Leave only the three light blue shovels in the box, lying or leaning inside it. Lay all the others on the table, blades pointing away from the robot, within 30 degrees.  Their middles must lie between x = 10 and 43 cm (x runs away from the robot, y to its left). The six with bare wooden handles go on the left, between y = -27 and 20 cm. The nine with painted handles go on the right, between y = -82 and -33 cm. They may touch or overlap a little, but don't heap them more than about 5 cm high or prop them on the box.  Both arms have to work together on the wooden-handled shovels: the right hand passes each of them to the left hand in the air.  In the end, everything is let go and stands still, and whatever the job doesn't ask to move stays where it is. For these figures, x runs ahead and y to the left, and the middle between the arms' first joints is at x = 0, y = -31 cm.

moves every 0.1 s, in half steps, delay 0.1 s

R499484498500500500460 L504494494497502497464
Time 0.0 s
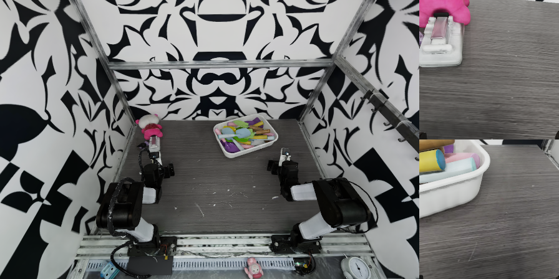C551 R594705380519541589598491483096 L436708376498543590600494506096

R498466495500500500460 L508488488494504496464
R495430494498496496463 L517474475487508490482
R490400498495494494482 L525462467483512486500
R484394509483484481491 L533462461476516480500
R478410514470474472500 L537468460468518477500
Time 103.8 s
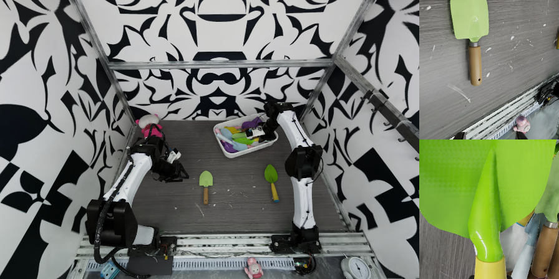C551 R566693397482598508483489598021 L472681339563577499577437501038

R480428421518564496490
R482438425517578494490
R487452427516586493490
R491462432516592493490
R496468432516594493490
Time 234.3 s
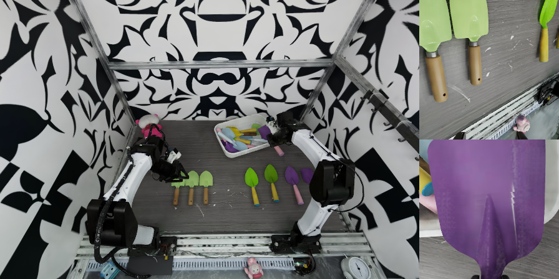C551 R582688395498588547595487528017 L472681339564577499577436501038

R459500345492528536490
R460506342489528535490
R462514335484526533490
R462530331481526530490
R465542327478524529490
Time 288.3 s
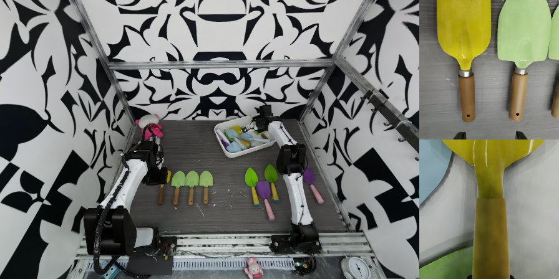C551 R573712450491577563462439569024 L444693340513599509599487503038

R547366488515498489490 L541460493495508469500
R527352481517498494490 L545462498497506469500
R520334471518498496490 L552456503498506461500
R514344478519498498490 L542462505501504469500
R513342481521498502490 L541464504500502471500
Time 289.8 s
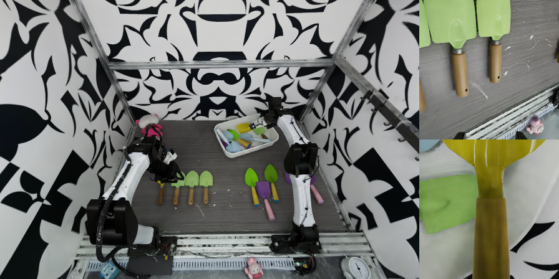C551 R580696443497579562458443571024 L467684339557582499582443501038

R506418508519498503490 L532486503502500484500
R506418508519498503490 L531488501501500487500
R506418508519498503490 L527488501501500488500
R506418508519498503490 L521488502502500490500
R506420508518498501490 L516488502502498490500
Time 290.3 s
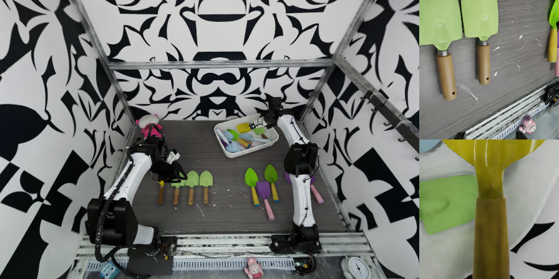C551 R580695443497578562458443570024 L470683339561579499579439502038

R506424508518498501490 L514488502503500492500
R505444506513498501490 L513488501503500492500
R504468505509498500490 L512486501504500494500
R502484505 L512486501502500495500
R504488505 L512486501502500495500
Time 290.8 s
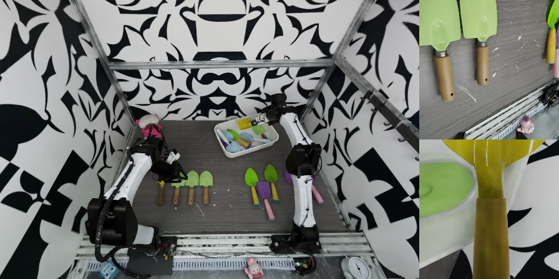C551 R581687443495575566458438567024 L470683339561579499579439502038

R504488505 L512486501504502494500
R504488505 L512486501504502494500
R504488505 L512486501504502494500
R504488505 L512486501504500494500
R504488505 L512486501504500494500
R504488505 L512486501504500494500
R503490503 L512486501504502494500
R501492502 L511486500504502494500
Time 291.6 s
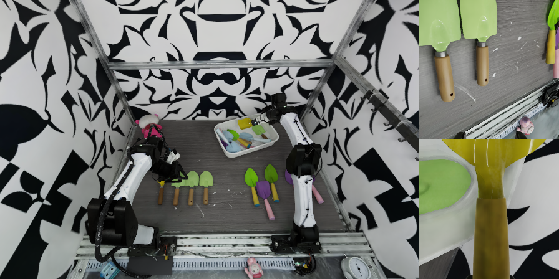C551 R581686444495574567458437566024 L471683339562579499579438503038

R498494501 L511488500502502495500
R498494501 L509488500
R498494501 L509488500
R498494501 L507488501
R498494501 L507488501
R498494501 L509488500
R498494501 L509488500
R498494501 L507488501
R498494501 L507488501
R498494501 L507488501
R500494489501502502490 L507488501
R502494479499506503490 L507488501
R504496446495514509490 L507488501
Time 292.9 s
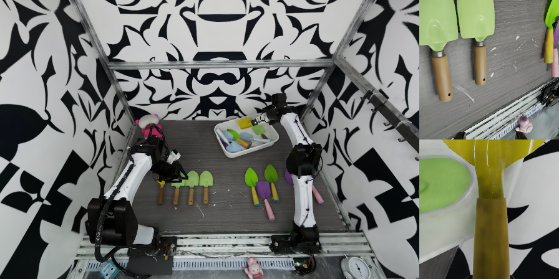C551 R581686443495574567458438566024 L471683339562578499578438502038

R509496422494524516490 L505490502
R515498386489540525490 L503490503
R520494373488552532490 L501492502
R523496365488566536490 L501492502
R523504365485574540490 L501492502
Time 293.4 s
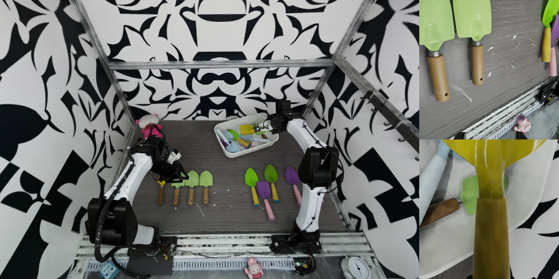C551 R583685421497579561477440577024 L472683339563578498578437502038

R524516367482578539490 L501492502
R524524367480582539490 L501492502
R522532363477584537490 L501492502
R522536357474584536490 L501492502
R523538356473586534490 L501494502
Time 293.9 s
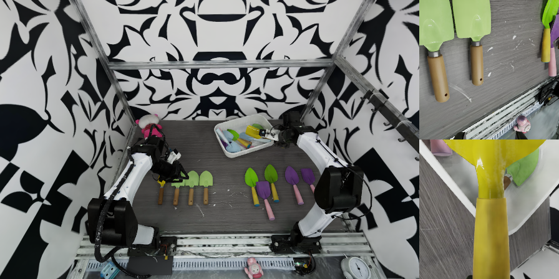C551 R588683395504583555526446580024 L472682339563577499577437502038

R522540352473586532490 L500496500
R520542349474588529490
R519544345473588527490
R519546341474588525490
R521546335475590522490
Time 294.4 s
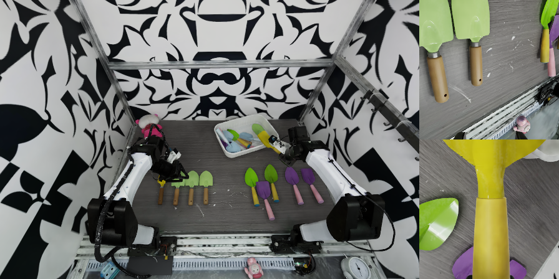C551 R591685365510590542575465556024 L472682339563577499577437502038

R524554327476590520490
R526560322476588515490
R525578329476580511490
R525594340477572508490
R520608377479550503490
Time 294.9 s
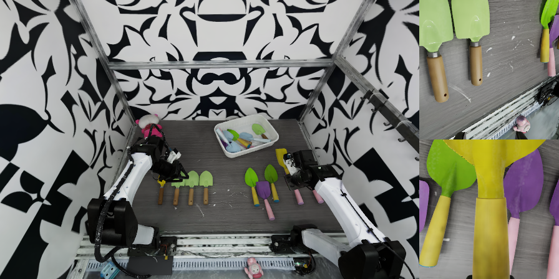C551 R594693337514594532596479519024 L472682339563577499577437502038

R517614411481532497490
R514600448485518496490
R512586473491510495490
R509564491498506495490
R508554499499504494490
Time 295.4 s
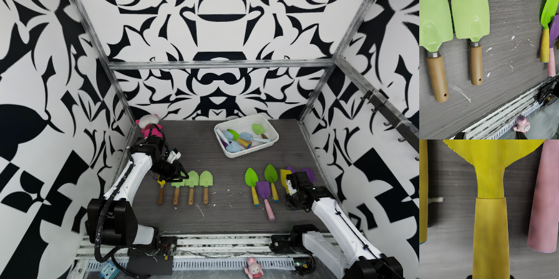C551 R596713322516596522598482505024 L472682339563577499577437502038

R508544499498504495490
R510540498497504493490
R510530493494504492490
R511522491492504492490
R510516489492504492490
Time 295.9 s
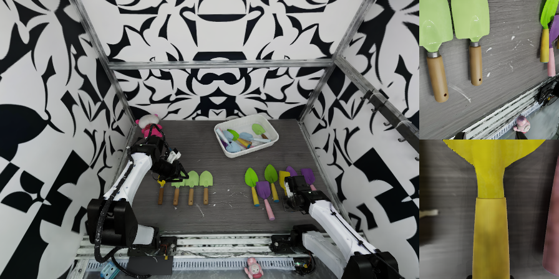C551 R596718323516596525598483503024 L472682339563577499577437502038

R511516486490502493490
R510516483488502492490
R512516482488502492490
R509516481488502492490
R512516482488502492490
R512516482488502492490
R512516482488502492490
R512516482488502492490
R511516480488502492490
R510514483490502493490
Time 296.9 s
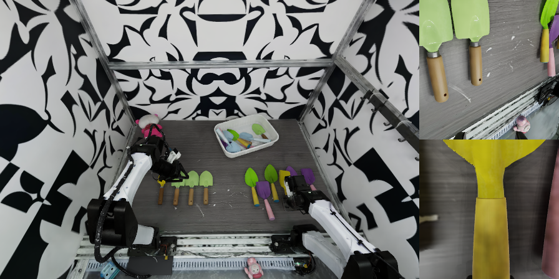C551 R596718324516595525598482503024 L472682339563577499577437502038

R507510486493502494490
R504506489494502496490
R505506491494502496490
R505506491495500498490
R503504492
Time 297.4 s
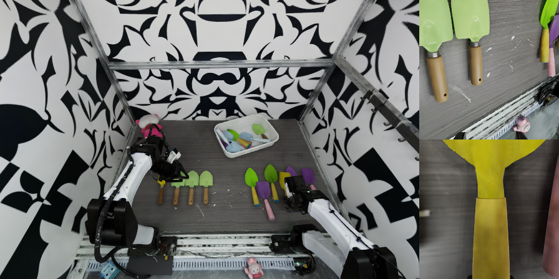C551 R597719322518596522598481503024 L472682339563577499577437502038

R503504492
R501504493
R503504492
R503504492
R503504492
R501504493
R501504493
R503500492497500497516
R503498492497500497516
R500480489497500497514
R496466486
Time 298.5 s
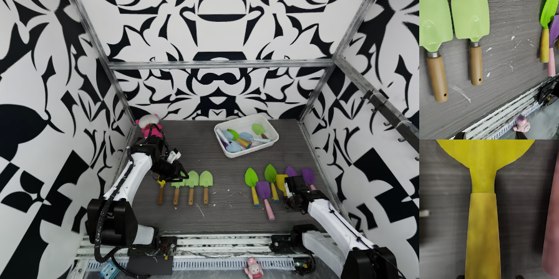C551 R597719323518596523598481503038 L472682339563577499577437502038

R485420496496498500500
R478382505497496503500
R469364529500490509500
R466372537495486513500
R460400553492480517500
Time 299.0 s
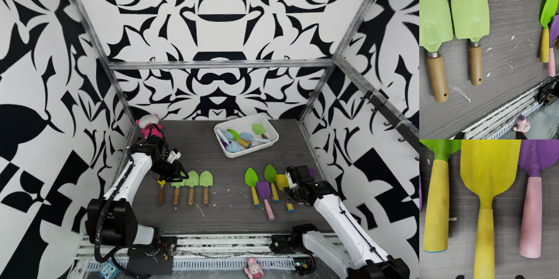C551 R593698329515594531598483505038 L472682339563577499577437502038

R455418571490474517500
R451434592495468522500
R449438606502466523500
R443446617507464525500
R434454628510462526500
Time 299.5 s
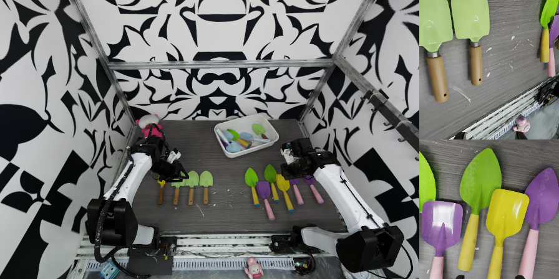C551 R585682348500595532598493519038 L472682339563577499577437502038

R431462636515464528500
R430466643517464528500
R428470644519466527500
R425472647519466527500
R425478645520468526500
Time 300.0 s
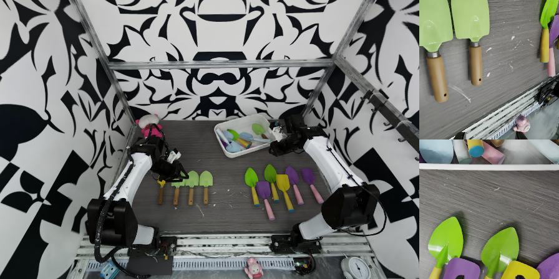C551 R574676376480591537593505537038 L472682339563577499577437502038

R422482644520470524500
R426488629516474521500
R429490617513478518500
R443494578508482512500
R456498548502488510500
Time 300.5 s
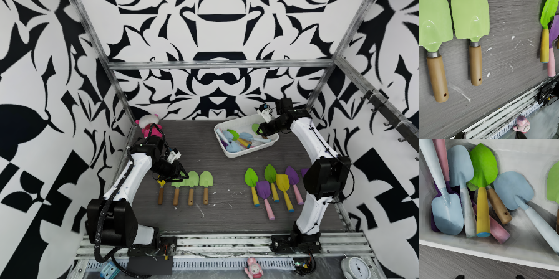C551 R563673404466583544586510549038 L472682339563577499577437502038

R471502517498490505500
R478504505495492504500
R481510497494494505500
R482514495493494503500
R482516495493494503500
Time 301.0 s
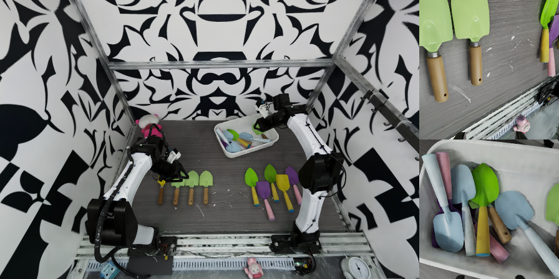C551 R561671409463581545585510552038 L472682339563577499577437502038

R483516497493494503500
R483516497493494503500
R483514497493494503500
R483514497495494504500
R484514498495494504500
R484514498495494504500
R484514498495494504500
R484514498495494504500
R484514498495494504500
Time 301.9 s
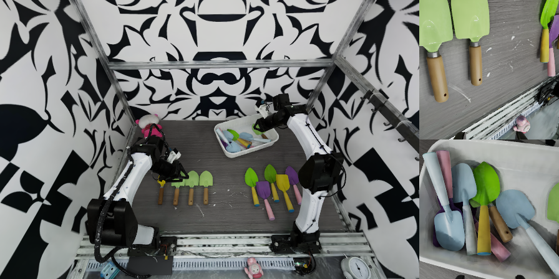C551 R560672408463582545585510552038 L472682339563577499577437502038

R486514498495496502500
R488512499
R495506498
R497498499
hold
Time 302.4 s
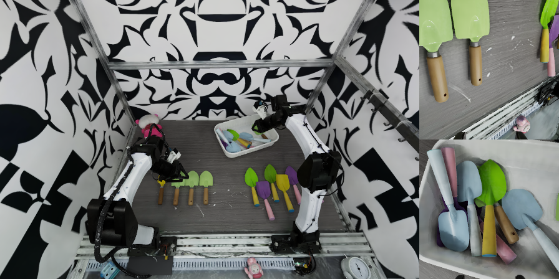C551 R558674408461582542584512553038 L472682339563577499577437502038

hold
hold
R500496500
hold
hold
hold
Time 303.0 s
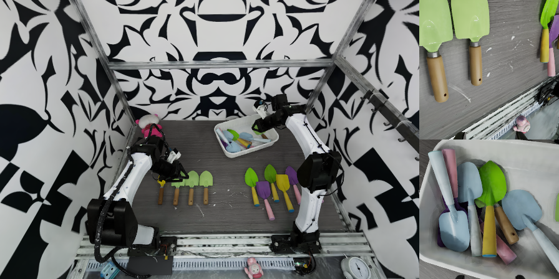C551 R558673408461582542584512553038 L472682339563577499577437502038

hold
hold
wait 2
R494516505498498495500
R486534508494498487500
R477558512486498473500
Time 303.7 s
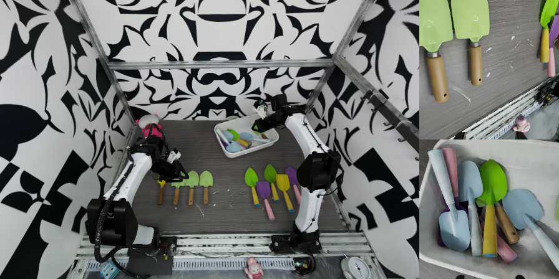C551 R558674408461582541584512553038 L472682339563577499577437502038

R477578512479500463500
R482590513478500455500
R492596506476502451500
R508572499479504459500
R516570497484504468500
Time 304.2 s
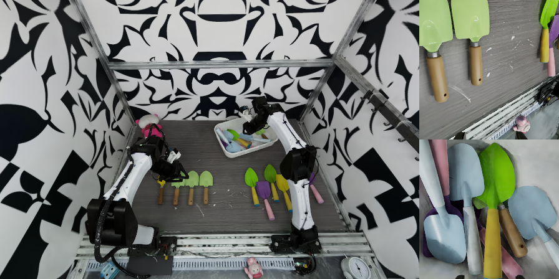C551 R548690414478593531583501556038 L472682339563577499577437502038

R520570496486504478500
R515574500489504481500
R514576507492504486500
R510572509495504489500
R508562508497502493500
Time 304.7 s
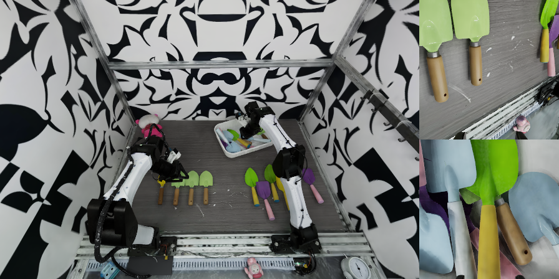C551 R549700414486596525583497556038 L472682339563577499577437502038

R506550508499502494500
R505542511
R504540509
R505540506499502494500
R506540504498502495500
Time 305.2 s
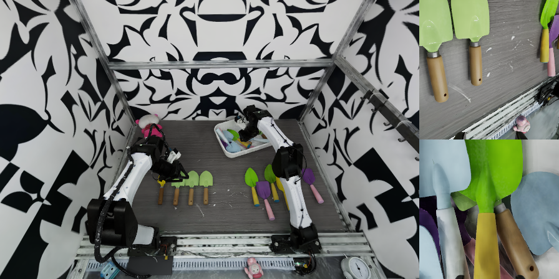C551 R549706415487596525583497555038 L472682339563577499577437502038

R507540501498502495500
R507540501498502495500
R506534499498502495500
R507526501498502495500
R508522499498502495500
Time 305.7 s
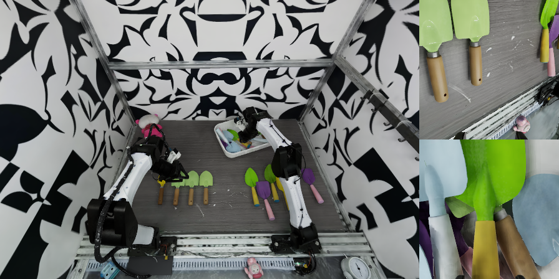C551 R549710416487596525583497555038 L472682339563577499577437502038

R507522497498502495500
R508518499
R508516499
R507516497498502495500
R507518497498502495500
R507516497498502495500
R507516497498502495500
R507516497498502495500
R507516497498502495500
R507516497498502495500
R507516497
R505514498
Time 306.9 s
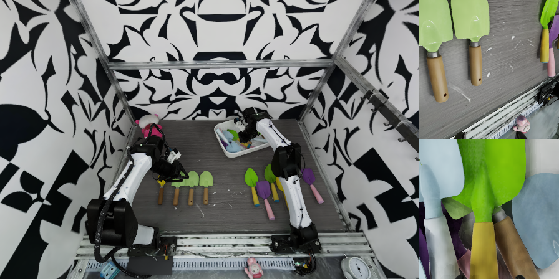C551 R549711416488596524583496555038 L472682339563577499577437502038

R505510498
R503508497
R501506497
R501506497
R502502499
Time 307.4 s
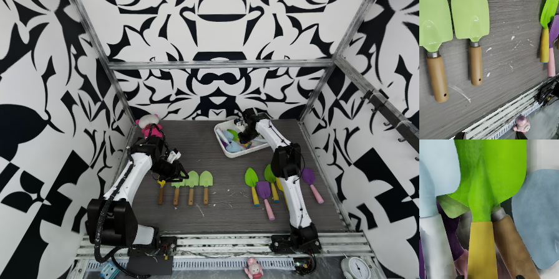C551 R550712416489597524583496555038 L472682339563577499577437502038

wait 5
R500508500500500500496
R497514503
R497516503
R494516507
R494516507
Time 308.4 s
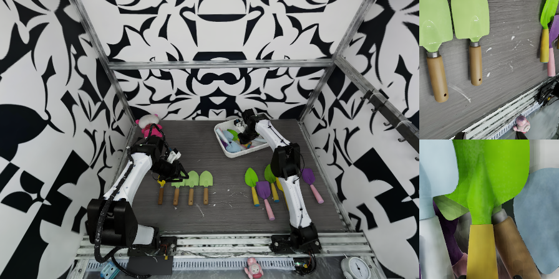C551 R550714416490597523583496555035 L472682339563577499577437502038

R494516505
R494510505
R495506504
R497506503
R499506503
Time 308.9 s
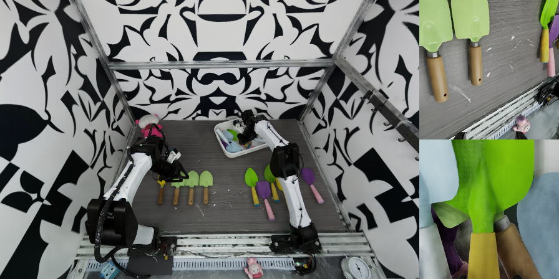C551 R549716416490597524583495555035 L472682339563577499577437502038

R499506503
R499504503
R499506503
R499506503
R499504503
R499506503
R499506503
R499506503
R499504503
R499504503
R499504503
R499506503
R499506503
R499506503
R499506503
R499504503
R499504503
R499504503
R499504503
R499504503
R499504503
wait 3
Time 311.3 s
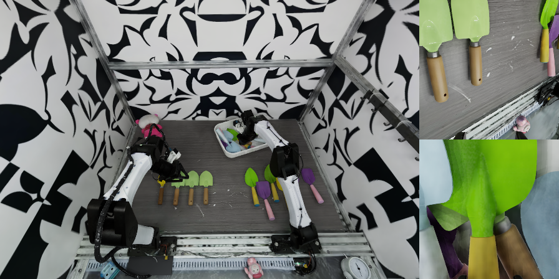C551 R549716417490597524583496555035 L472682339563577499577437502038

hold
R498500501500500500465
R498500501500500500465
R502498499500500500478
R501498497500500500478
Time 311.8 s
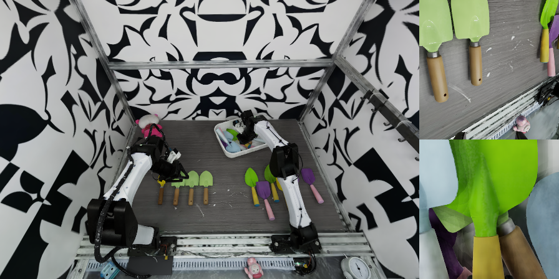C551 R549717417489597524583496555023 L472682339563577499577437502038

R501498497500500500478
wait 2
R503480497500504500490
R505462498500506500490
R517444494499520498490
R527428492500532500490
R535418489500542500490
R539414485500546500490
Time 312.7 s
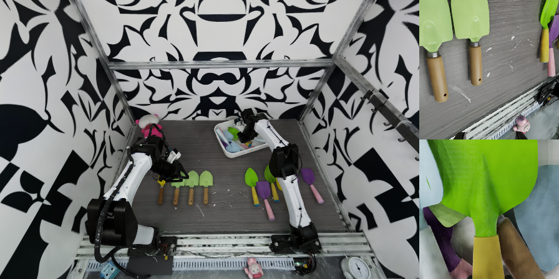C551 R550714417492597523588496548023 L472682339563577499577437502038

R541384479507538501490
R545366473510530502490
R546344460510520502490
R537356470512512503490
R532346468514506502490
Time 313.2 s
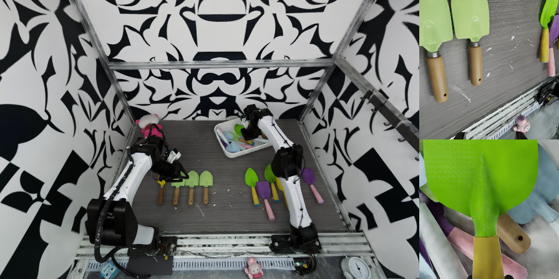C551 R555703413496597522595496531023 L472682339563577499577437502038

R522378475514504502490
R517404479512502501490
R516426482509502500490
R516440486507502501490
R514444487507502501490
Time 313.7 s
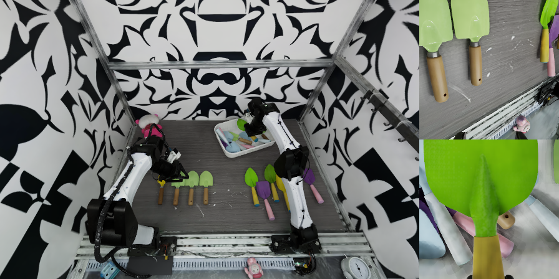C551 R557692411496597525595496530023 L472682339563577499577437502038

R514442492509502500490
R514442492509502500490
R514442492510502502490
R513442494512502501490
R513442494512502501490
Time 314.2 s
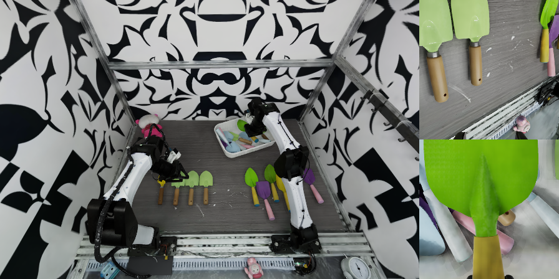C551 R557693410496597524595496530023 L472682339563577499577437502038

R512438497512502501490
R511432500514502502490
R511432500514502502490
R513436499514502502490
R513436499514502502490
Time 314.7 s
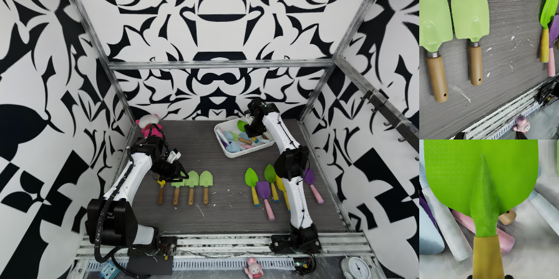C551 R557693409497597523595496530023 L472682339563577499577437502038

R513436499514502502490
R511434500514502502490
R511432500514502502490
R511436500514502502490
R511442500512502501490
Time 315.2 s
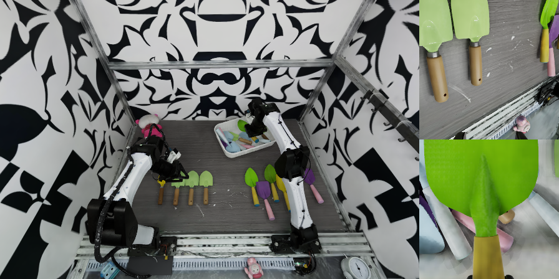C551 R557692409496597524595496530023 L472682339563577499577437502038

R509446500512502501490
R509448500512502501490
R508448499510502502490
R508448499510502502490
R508448499510502502490
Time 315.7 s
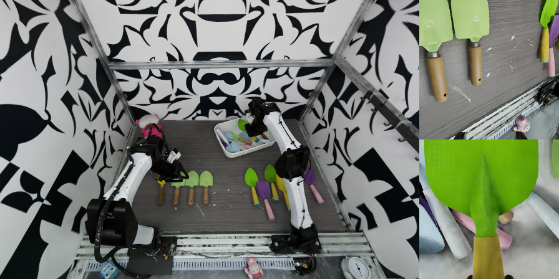C551 R557691409496597525595496530023 L472682339563577499577437502038

R508452499510502502490
R509456496507502501490
R507458497507502501490
R507458497507502501490
R505464498507500501490
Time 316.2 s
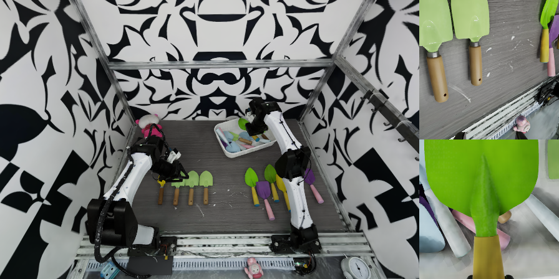C551 R558690410496597526596496529023 L472682339563577499577437502038

R505468496507500501490
R505468498507500501490
R505468498507500501490
R504468500507500501490
R504468500507500501490
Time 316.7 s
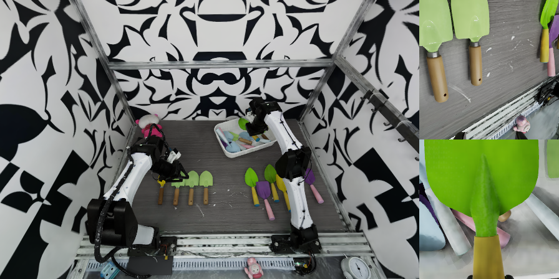C551 R558689409496597526596496529023 L472682339563577499577437502038

R504468500507500501490
R508468494507502501490
R513468490507502501490
R526468471509502500490
R536466458511504500490
R550464440513504499490
R556458440520504500490
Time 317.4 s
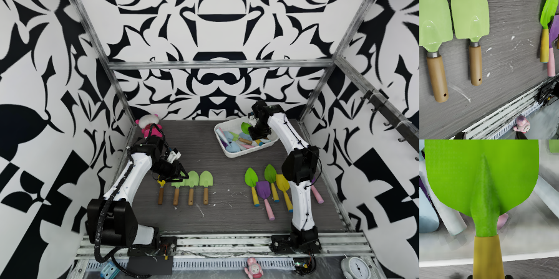C551 R562690401498598522596496528023 L472682339563577499577437502038

R569464423519506498490
R576472411518508496490
R583478402519508494490
R585484396519508494490
R588488393518508492490
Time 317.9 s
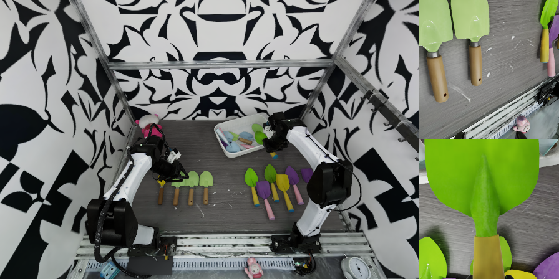C551 R579688376502597525598493519023 L472682339563577499577437502038

R591490394516508491490
R590496392516506491490
R590502388513506490490
R588510382510506489490
R586512383509504490490
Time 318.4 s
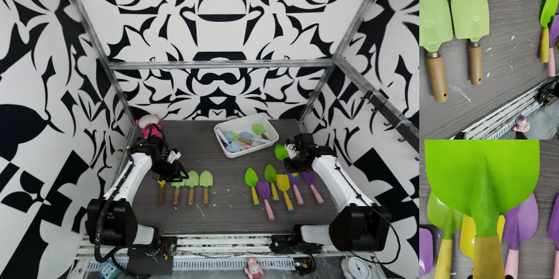C551 R599689351510594532599487508023 L472682339563577499577437502038

R583522382507502490490
R580532381505498491490
R567556389502494495490
R556576399500488496490
R532592433499482498490
